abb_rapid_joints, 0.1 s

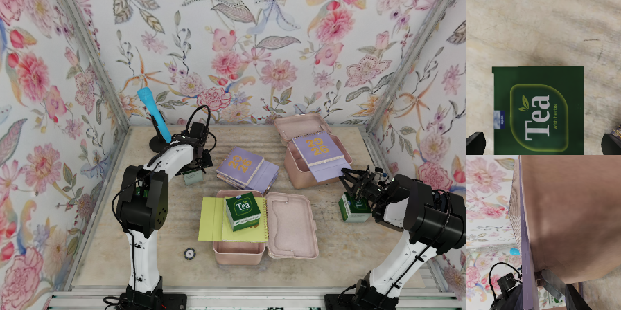R joints -26 109 37 56 -65 77, 406 -332 119, 76 63 -13, -12 -5 -99, 33. L joints -14 117 91 -43 -16 -32, 466 227 88, 40 17 -90, 34 -94 -3, 92. Camera -128 67 886, 63 0 -78, 0 -100 0
T_ROB_R: MoveAbsJ [-25.8,109.5,36.6,55.5,-64.5,76.6], vmax, fine, tool0;
T_ROB_R: g_MoveTo 33.3;
T_ROB_L: MoveAbsJ [-14.3,117.1,90.5,-42.7,-15.5,-31.6], vmax, fine, tool0;
T_ROB_L: g_MoveTo 92.0;

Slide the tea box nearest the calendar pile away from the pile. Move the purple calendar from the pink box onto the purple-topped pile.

T_ROB_R: MoveAbsJ [-25.8,109.3,38.1,56.1,-63.5,77.4], vmax, fine, tool0;
T_ROB_R: g_MoveTo 33.2;
T_ROB_L: MoveAbsJ [-12.9,120.1,90.5,-38.6,-14.5,-30.7], vmax, fine, tool0;
T_ROB_L: g_MoveTo 92.4;
